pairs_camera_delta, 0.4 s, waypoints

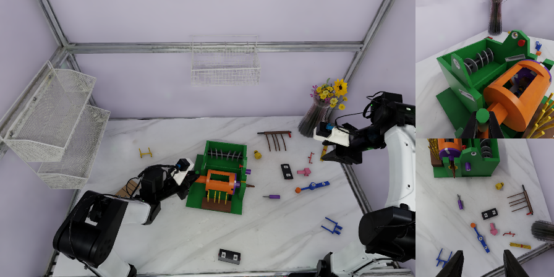R 362 37 731, -43 29 86, 26 -87 42, 43. L -45 133 878, 76 -29 58, 61 63 -48, 13. Camera 878, 0 -64 -77

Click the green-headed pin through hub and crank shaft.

R: position x=+0 y=+0 z=+0 grip=+1 | L: position x=-14 y=+0 z=-20 rotation rx=-0.6 ry=+0.0 rz=+0.1 grip=+11
